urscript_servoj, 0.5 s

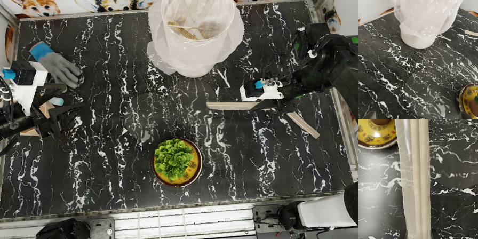R joints 0 101 87 -80 -35 -97, 307 -208 168, -8 56 -82, 99 12 -2, 20. L joints 12 75 66 -44 53 36, 327 238 259, 51 -71 -49, -74 -65 18, 76. Camera 136 0 746, 24 -1 -97, -7 -100 -1
servoj([-0.0038, 1.7598, 1.5167, -1.3880, -0.6032, -1.6911]) # right
rq_move(199) # right
servoj([0.2171, 1.3137, 1.1454, -0.7704, 0.9235, 0.6276]) # left
rq_move(45) # left

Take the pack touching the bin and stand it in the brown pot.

servoj([0.1986, 1.7697, 1.5616, -1.2997, -0.6603, -1.4872]) # right
rq_move(254) # right
servoj([0.1676, 1.2351, 1.0332, -0.6214, 1.0186, 0.5709]) # left
